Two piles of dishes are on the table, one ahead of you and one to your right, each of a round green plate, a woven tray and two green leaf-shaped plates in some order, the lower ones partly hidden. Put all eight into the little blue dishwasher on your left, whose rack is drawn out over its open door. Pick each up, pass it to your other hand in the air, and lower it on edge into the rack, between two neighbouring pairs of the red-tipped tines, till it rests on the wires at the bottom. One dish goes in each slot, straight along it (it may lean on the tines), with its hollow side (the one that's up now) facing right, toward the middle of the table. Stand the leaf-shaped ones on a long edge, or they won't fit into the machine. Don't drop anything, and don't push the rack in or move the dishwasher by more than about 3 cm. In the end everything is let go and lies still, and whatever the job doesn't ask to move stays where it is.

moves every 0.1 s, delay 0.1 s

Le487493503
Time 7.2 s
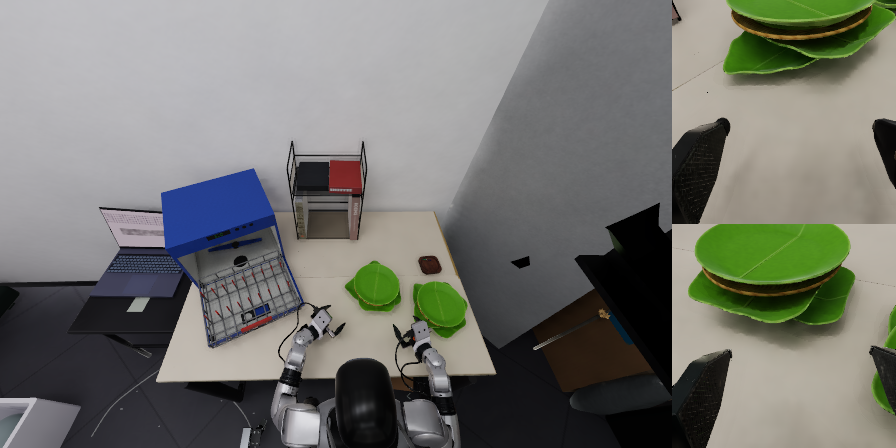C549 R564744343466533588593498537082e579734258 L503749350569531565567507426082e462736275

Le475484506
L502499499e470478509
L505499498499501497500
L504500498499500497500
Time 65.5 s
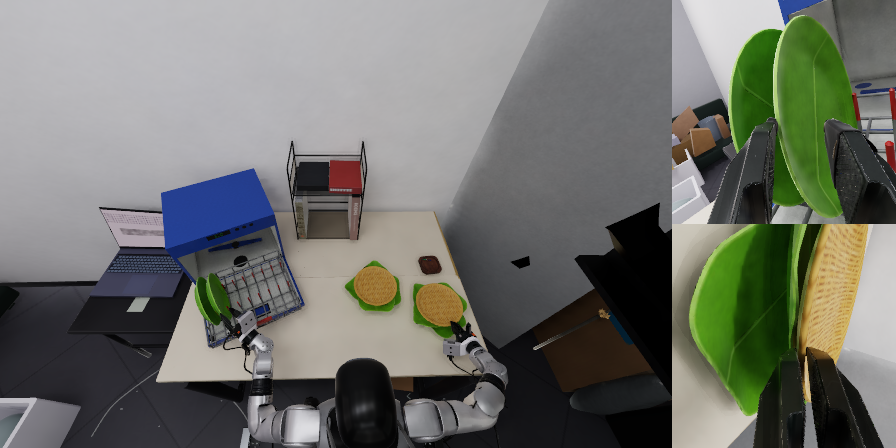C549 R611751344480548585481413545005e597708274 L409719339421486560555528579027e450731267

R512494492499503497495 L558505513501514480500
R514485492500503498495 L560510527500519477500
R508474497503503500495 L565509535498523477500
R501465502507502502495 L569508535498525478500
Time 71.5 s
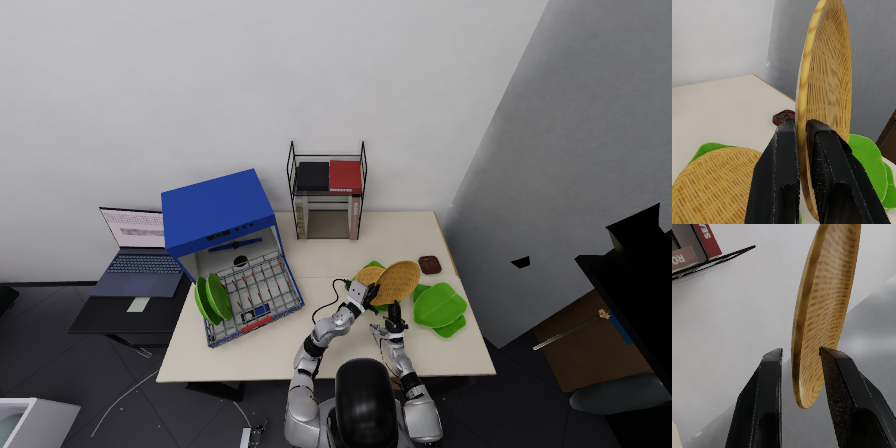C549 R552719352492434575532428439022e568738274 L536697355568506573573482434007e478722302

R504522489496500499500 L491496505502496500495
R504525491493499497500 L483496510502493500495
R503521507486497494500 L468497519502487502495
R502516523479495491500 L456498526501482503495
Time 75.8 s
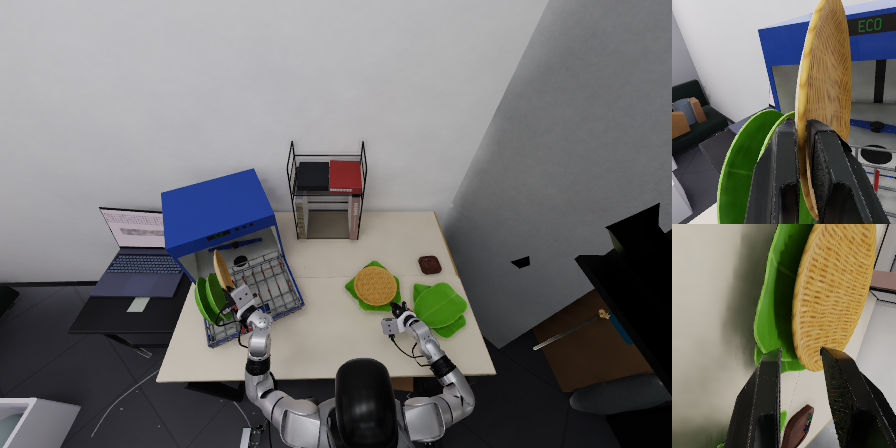C549 R555744356469563571473422556023e589720282 L412693348422497563562516577006e447719285

L497494496502498502495
L498496497
L498496498
L498496498
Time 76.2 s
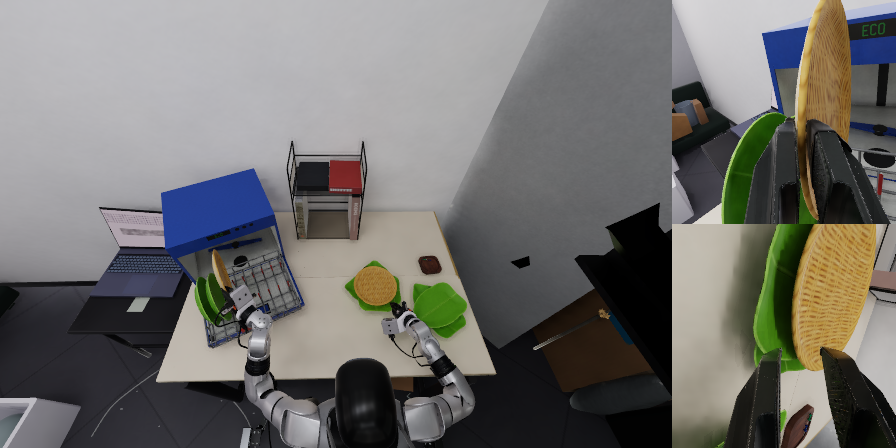C549 R555744356469563571473422556023e589720282 L412692348422496562561516578006e447719285

L498497498
L498497498
L499497498
L498497498
L498497498
L498497498
L498497498
L498497498
L499497499
L499498499
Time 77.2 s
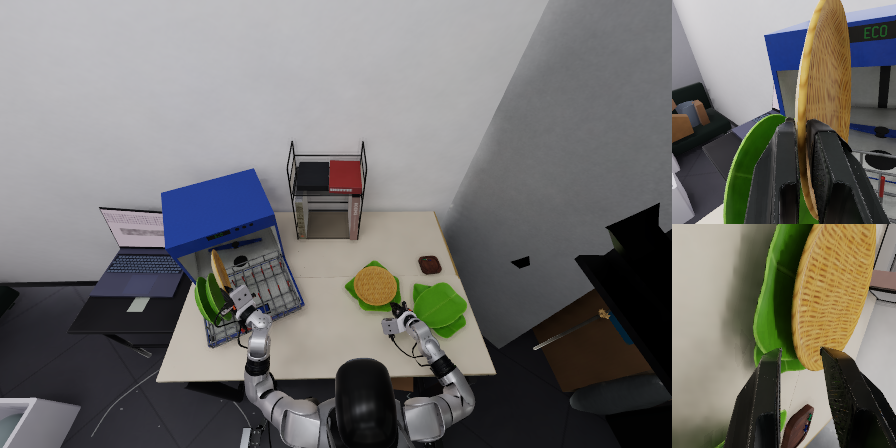C549 R555744356469563571473422556023e589720282 L412692347422495562561516578006e447719284

hold
hold
R497505504 L498506500499501502495
R495509509 L496513501497501503495
R492516514 L495520501496502503495
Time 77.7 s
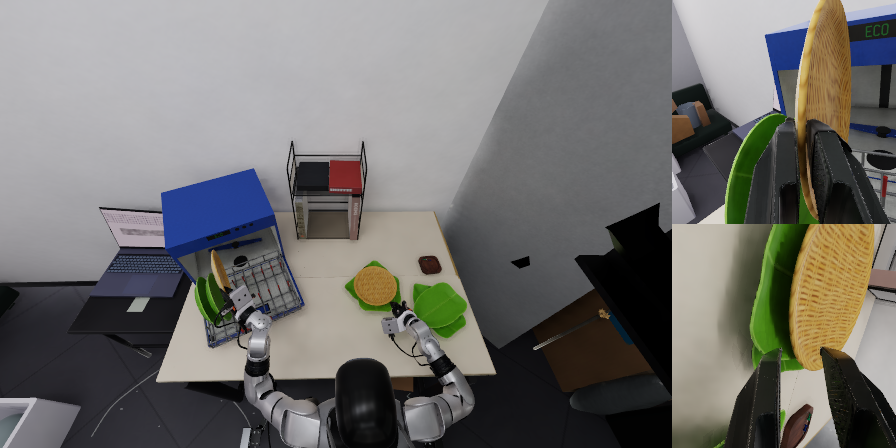C549 R554744358469562572474422556023e588720282 L411693347422495562560517578006e447719283

R491521515500499498500 L496522502496503503495
R493518511 L497524501495503502495
R496513505 L498522502496502501495
R496508503 L500523503496501499495
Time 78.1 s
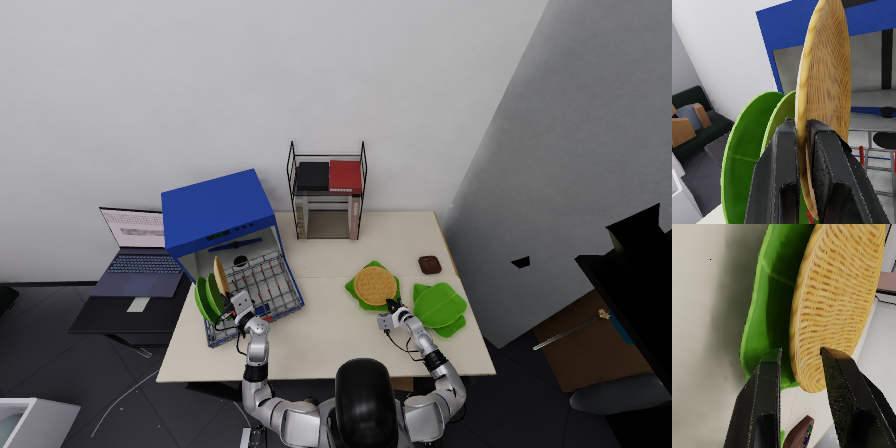C549 R552749362469562572473421556023e585722286 L409702347424497565562524575006e446722278

R495506505 L501526503495500496495
R495506506 L501528503495500495495
R495506505 L500528502495500495495
R494506505 L499529502495500495495
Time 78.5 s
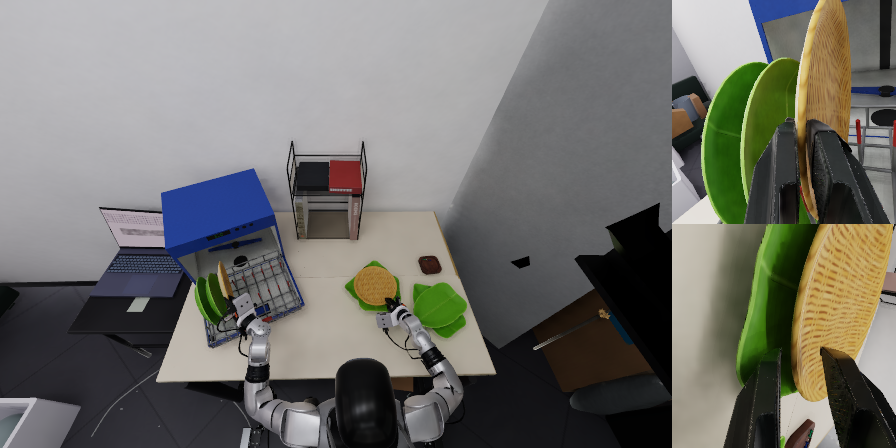C549 R551751364469562572473422556023e584722288 L409710348424504565563525573006e447724277

R494506505 L498528501495500495495
R495505503499499500476 L499524501495500495495
R496504501499499500476 L499520501496500496495
R496502500500499500490 L501513501497500497522
